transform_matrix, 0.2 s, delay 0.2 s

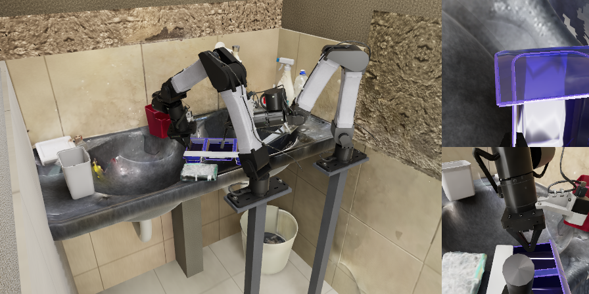R 240 155 146, 56 81 -18, 82 -57 0, 8. L 352 267 39, 7 -26 -96, -62 -77 16, 2. Camera -682 735 663, 75 -45 -49, -51 -86 0
right matrix: 0.101 0.822 0.560 0.240 0.154 -0.569 0.808 0.155 0.983 0.004 -0.184 0.146; gripper: 0.008
left matrix: 0.778 -0.624 0.072 0.352 -0.590 -0.766 -0.256 0.267 0.215 0.157 -0.964 0.039; gripper: 0.002

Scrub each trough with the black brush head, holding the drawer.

right matrix: 0.121 0.815 0.567 0.232 0.171 -0.580 0.797 0.138 0.978 0.000 -0.210 0.184; gripper: 0.000
left matrix: 0.779 -0.623 0.072 0.351 -0.590 -0.766 -0.256 0.267 0.214 0.157 -0.964 0.039; gripper: 0.000
